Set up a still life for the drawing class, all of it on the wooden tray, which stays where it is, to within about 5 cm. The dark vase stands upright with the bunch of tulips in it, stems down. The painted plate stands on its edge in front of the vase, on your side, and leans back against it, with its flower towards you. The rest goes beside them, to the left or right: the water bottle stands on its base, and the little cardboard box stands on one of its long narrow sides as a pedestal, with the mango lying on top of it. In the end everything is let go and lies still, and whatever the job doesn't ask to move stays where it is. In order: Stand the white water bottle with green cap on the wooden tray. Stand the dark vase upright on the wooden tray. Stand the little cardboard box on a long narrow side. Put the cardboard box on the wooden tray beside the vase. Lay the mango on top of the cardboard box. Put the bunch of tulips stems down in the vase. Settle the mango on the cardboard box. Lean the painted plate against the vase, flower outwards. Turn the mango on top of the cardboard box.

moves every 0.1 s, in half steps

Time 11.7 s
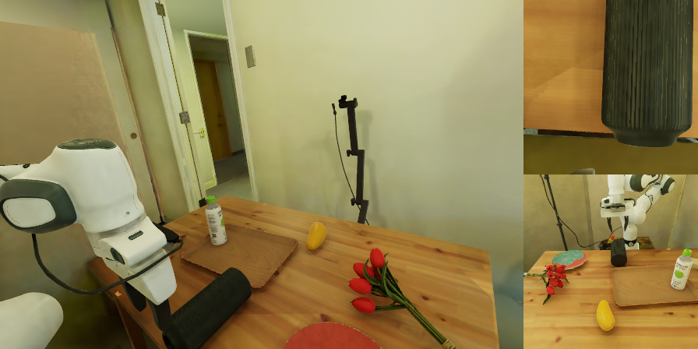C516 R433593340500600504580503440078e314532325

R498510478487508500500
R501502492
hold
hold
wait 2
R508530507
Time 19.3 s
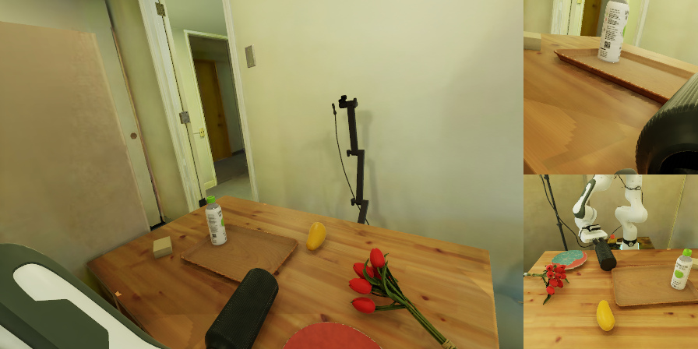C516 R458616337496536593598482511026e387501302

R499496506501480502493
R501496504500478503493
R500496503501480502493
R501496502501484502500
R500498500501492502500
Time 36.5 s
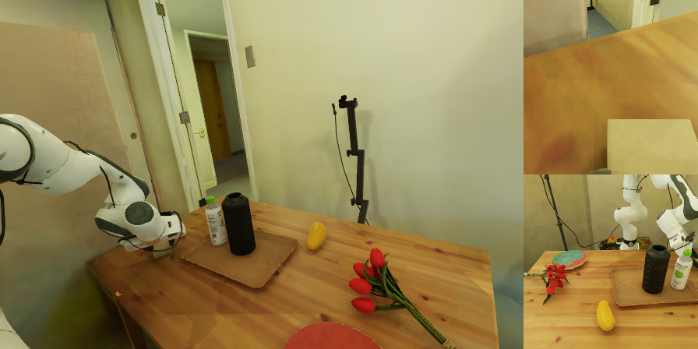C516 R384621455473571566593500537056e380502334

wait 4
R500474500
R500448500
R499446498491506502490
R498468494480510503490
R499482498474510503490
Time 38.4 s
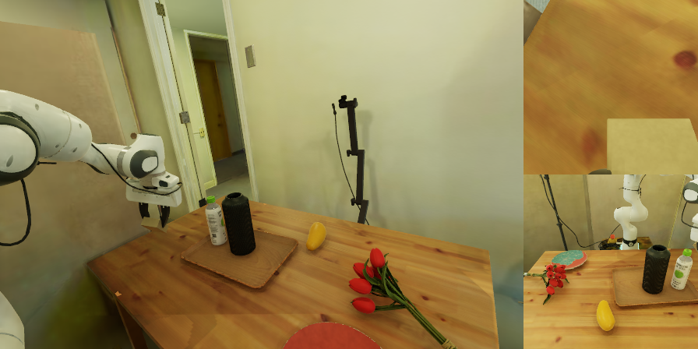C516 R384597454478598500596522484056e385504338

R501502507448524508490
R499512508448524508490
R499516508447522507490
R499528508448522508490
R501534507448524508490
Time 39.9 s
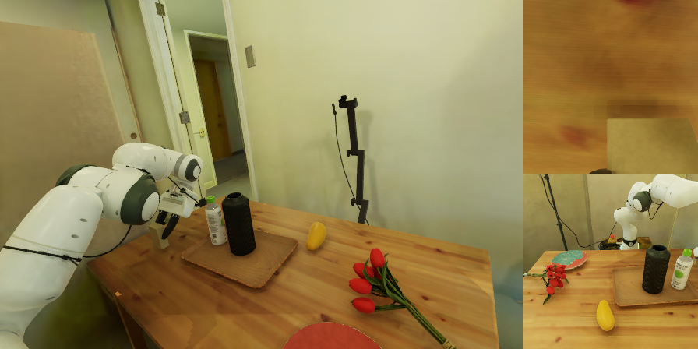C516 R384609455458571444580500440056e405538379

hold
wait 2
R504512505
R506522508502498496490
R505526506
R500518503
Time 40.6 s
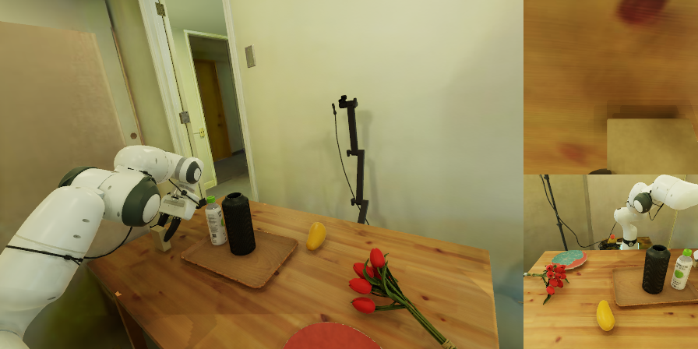C516 R384613456459572444581500441056e405540380

R502508499
R504504499
R502500499500500500524
R500500500500500500524
R500500500500500500515
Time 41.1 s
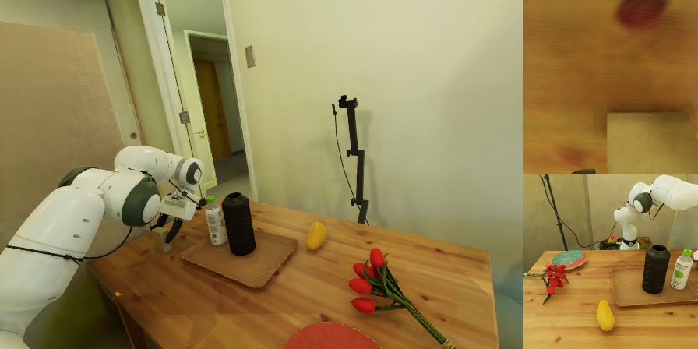C516 R384614456459572444581500441078e405540380

hold
hold
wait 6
R505476506
R511452514
R516428520500506500500
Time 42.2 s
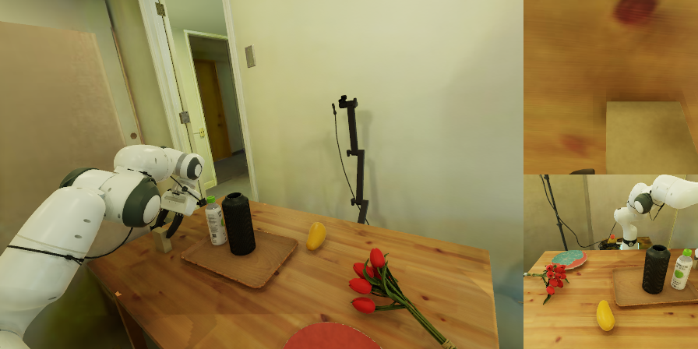C516 R386607458459572445580500440078e405540380

R515426522498510501500
R509404511498528501500
R505382503498542501500
R504368489501552502481
R502378480500554503481
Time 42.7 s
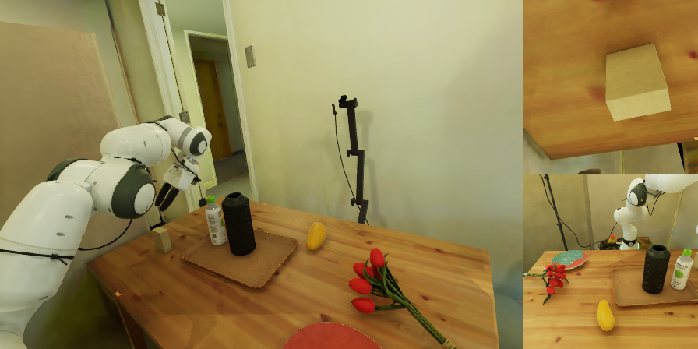C516 R389578460442572461556500417065e405531371

R495412478500556503490
R495430478500558503500
R497458477501558502500
R499478476501558502500
R500510477501558502500
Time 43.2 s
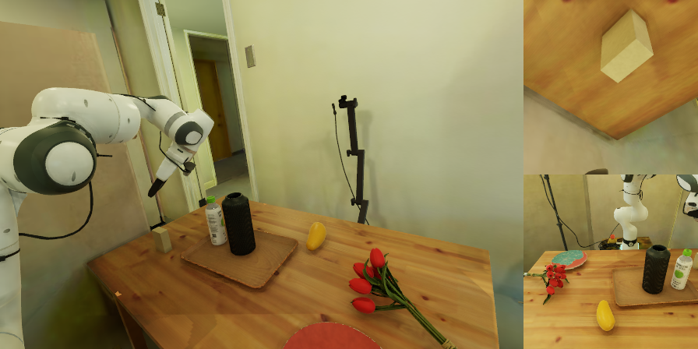C516 R389564455430571496505500400060e397509346

R501526479501558502500
R502554480501558502500
R500570484501558502500
R500592487503554500500
R501596489503550500500
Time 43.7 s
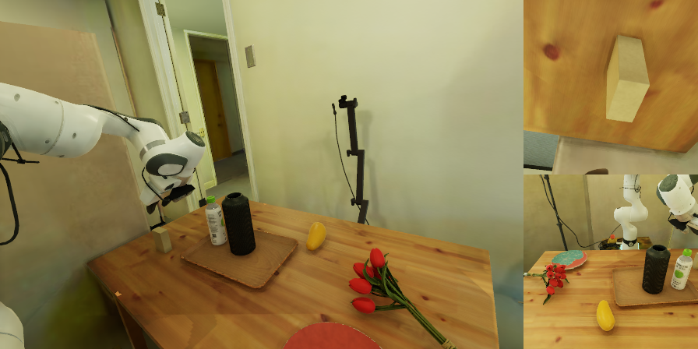C516 R391581451436571531455499411060e383501328

R501582494503540500500
R499562498503530500500
R498526501502514499500
R502506499
R503492500
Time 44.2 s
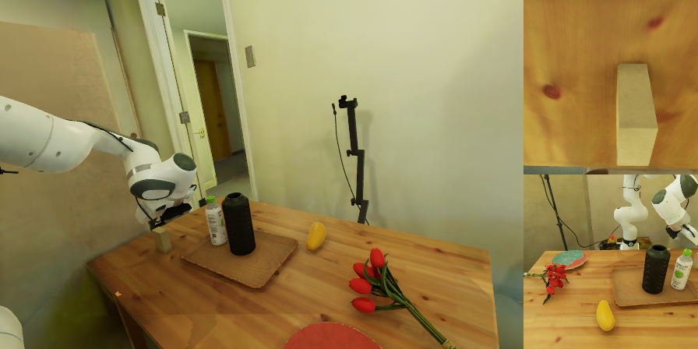C516 R390592450443571542441500420060e379500324

R503496498
hold
hold
hold
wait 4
R490528513
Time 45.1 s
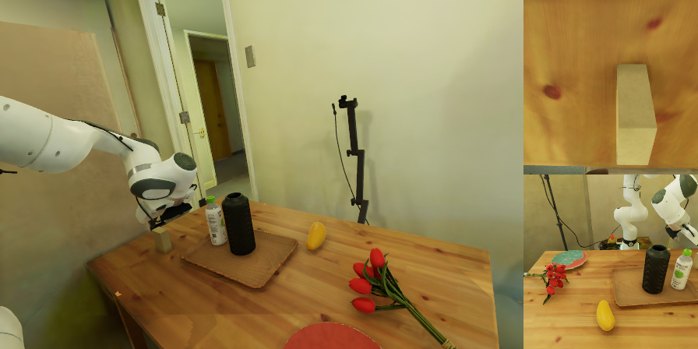C516 R390592450443571542441500420060e379500325

R480558526
R476572531
R484560525
R488542517
R484544515
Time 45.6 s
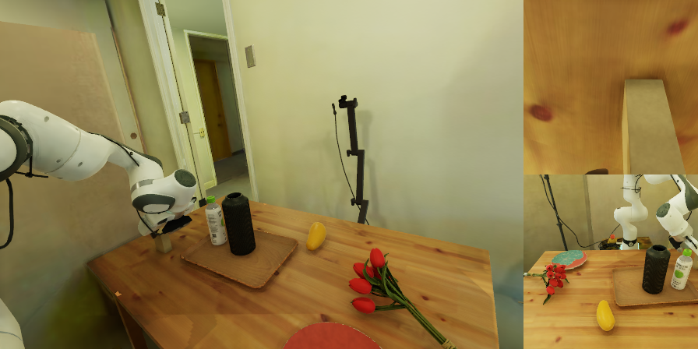C516 R386607455443571542441500419060e384502332

R487538513
R495524509
R499504506501502502460
R498500504501500502460
R500502503500500500474
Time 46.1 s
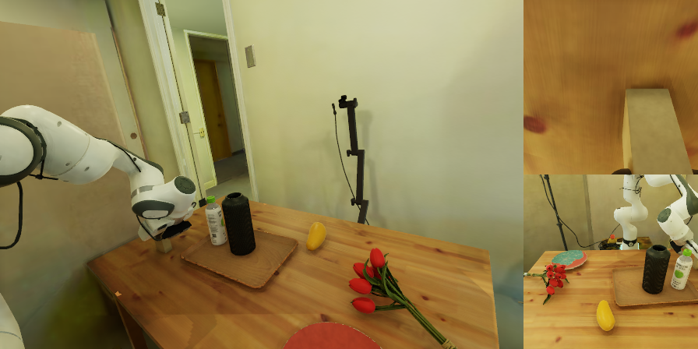C516 R384611456443570542440500420029e386503335

R500502503500500500491
R500502503500500500491
R500502503500500500491
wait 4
R501474502
R502446499
R500422472
R501420443
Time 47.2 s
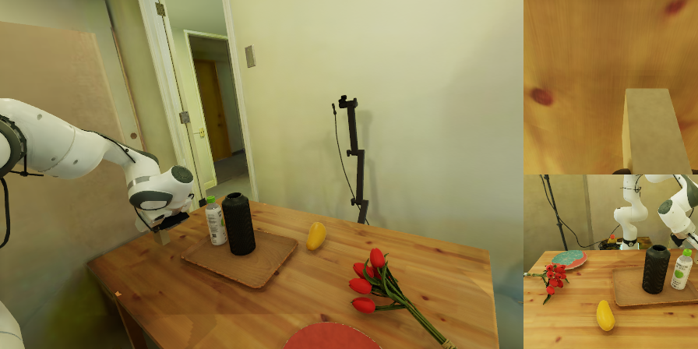C516 R384601454443570542440500420029e381501329

R515426409504492492490
R528424394506486482490
R546430384507478474490
R557440388508472468490
R576456399510470464490
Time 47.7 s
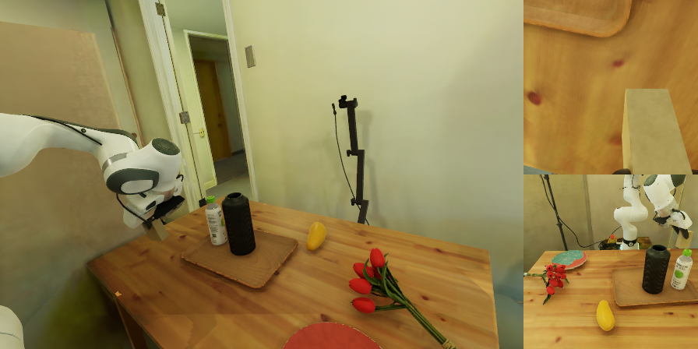C516 R396584428453580538458518411029e364501307

R587462400511468463490
R596472408513466462490
R603476418512464460490
R613490433512464460490
R615496442513464459490
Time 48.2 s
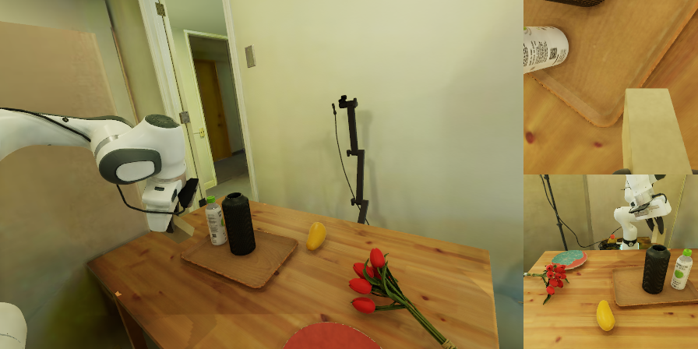C516 R424579408474590536500537407029e358504300

R619506457515464458490
R619514464512464457490
R617524481512464457490
R619528489515464458490e549488507
R615538503515464458490e561488513
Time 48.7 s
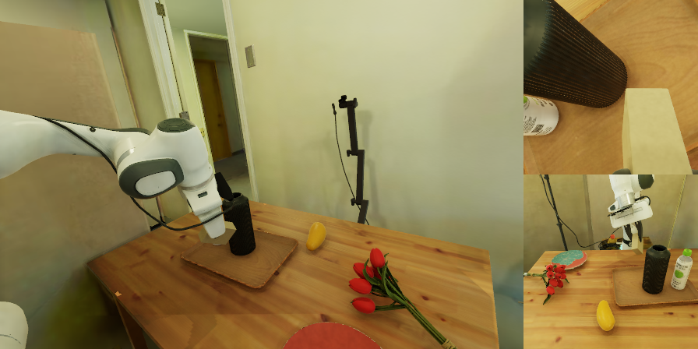C516 R457584402499591542547538420029e366502303

R612544513515464458490
R605552529513464459490
R600556538516464459490
R583554546514468463490
R570550546514472466490
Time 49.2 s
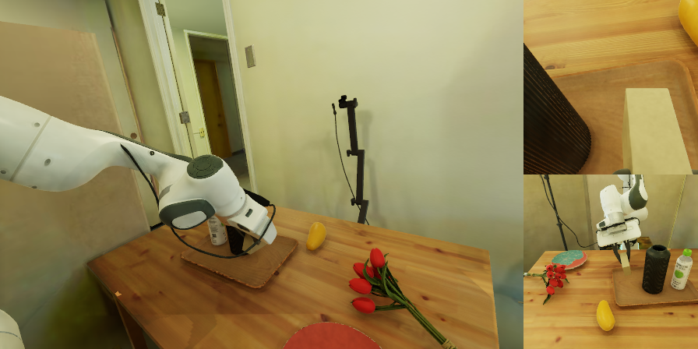C516 R482599410517582554581520444029e385500314

R553542547513476472490
R546538545513478474490
R536538545511478476490
R532534546511480476490
R522524534509486483490
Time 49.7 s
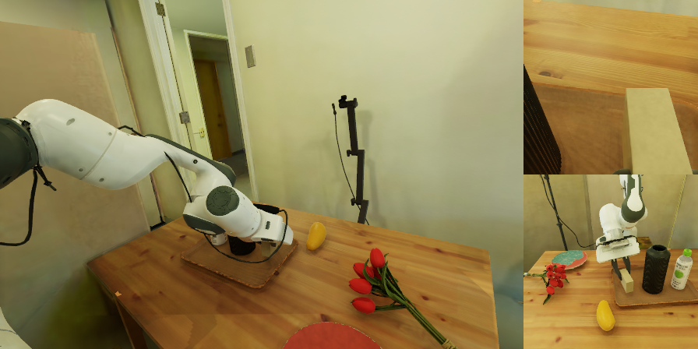C516 R492610421523573564593503463029e396503330

R513514523507490487490
R503498510505494493490
R501494504
R500494503
R500494503
R498494501
R498494501
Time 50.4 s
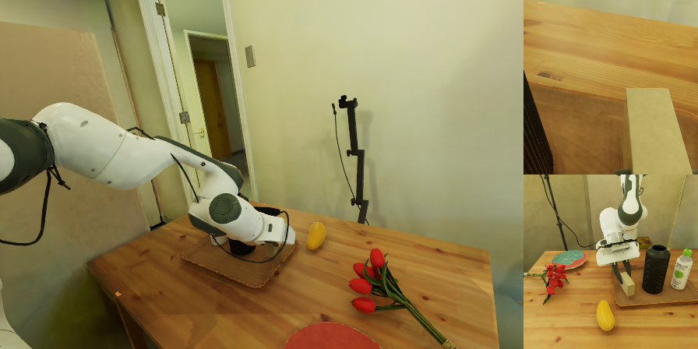C516 R493611423524571566594500466029e398504334

R500496500
hold
hold
hold
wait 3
R498508497
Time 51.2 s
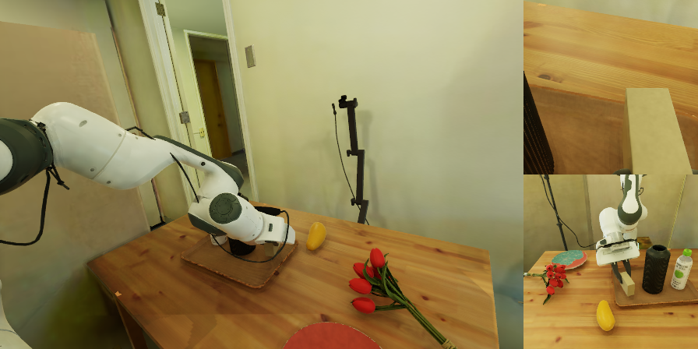C516 R493611423524571567594500466029e398504334

R498518494497500500490
R501524494
R504524499
R504518502
R502514503
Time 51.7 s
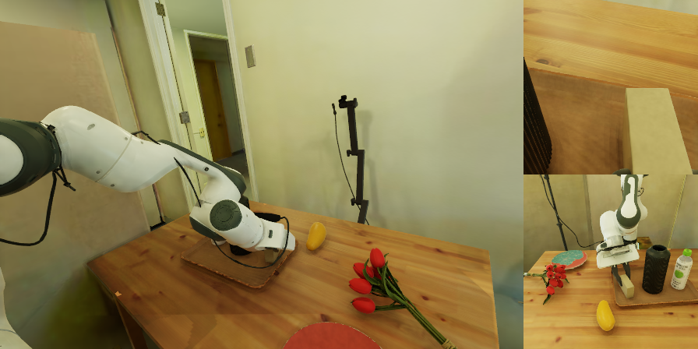C516 R493616422523572566594500466029e399505335

R502506503
R504504502
R503502500502500499531
R503502500502500499531
R501502502500500500521
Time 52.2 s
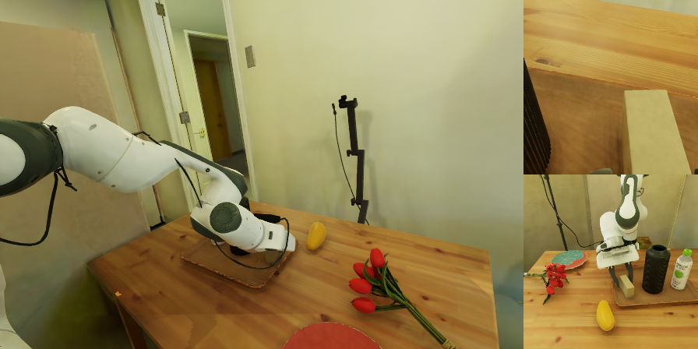C516 R493616422524571566594500467057e399505336

hold
hold
hold
hold
hold
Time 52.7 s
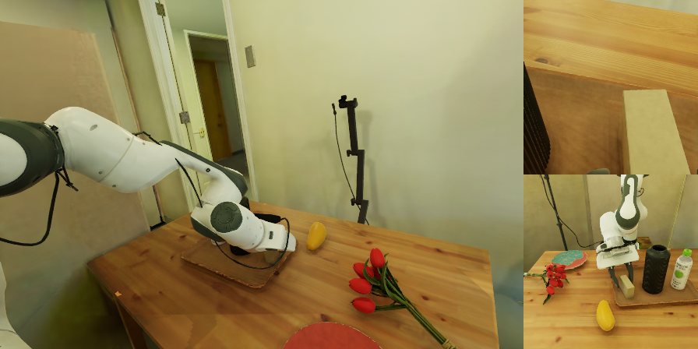C516 R493617422524571566594500467059e399505335

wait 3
R498478491
R495454481
R489434473
R485434471
R510444487494500502500
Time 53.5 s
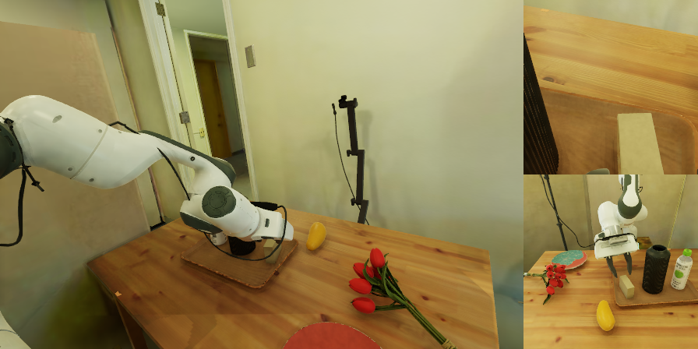C516 R493603418524571566594499466059e395503327

R534450504492500503500
R571466528489500506520
R596482541489500506520
R617498550488502504510
R615502552489502506500
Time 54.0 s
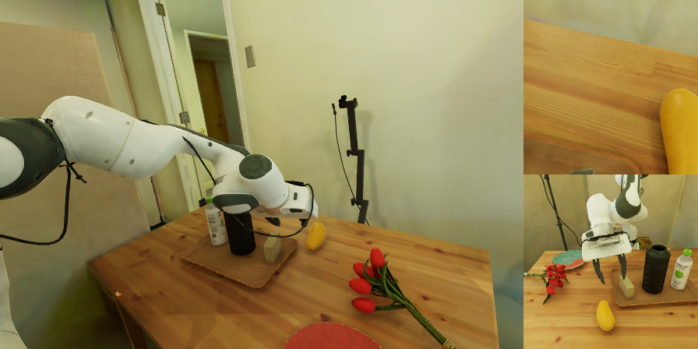C516 R514597427523577560594499465078e404507337

R602514544489500506500
R593524536489500506500
R566536525492500503500
R543536519494500502500
R516518508
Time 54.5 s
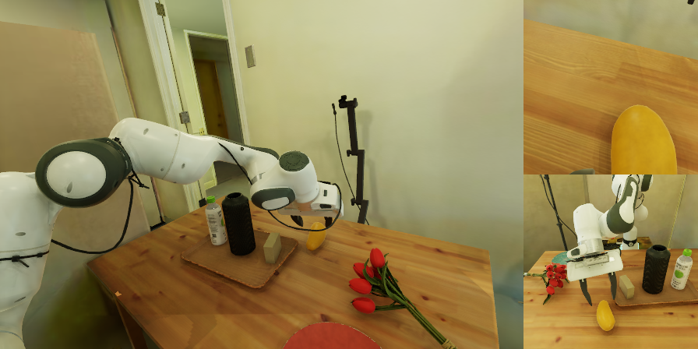C516 R532605434520582554594500465078e417519352

R504500502
R496494498
R496496498
hold
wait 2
R506514521
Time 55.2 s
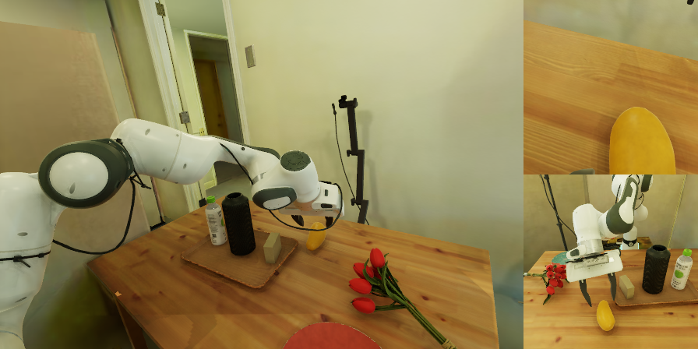C516 R532605434520582554594500465078e418521352

R515528544
R519546543
R516550526
R508544504
R502542503
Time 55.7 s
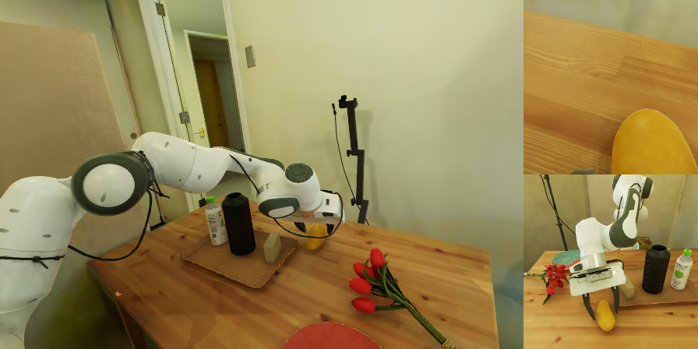C516 R534616441519582554594500465078e422527358

R502534503
R503524500
R503504500500502500468
R503500500500502500468
R501500502500500500482
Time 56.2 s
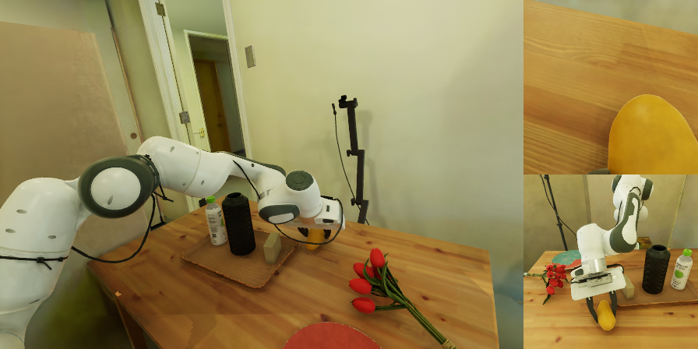C516 R534620441520582553594501465057e423529358

R501500502500500500490
R501500502500500500490
R501500502500500500490
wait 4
R500472500
R500444500
R482406494
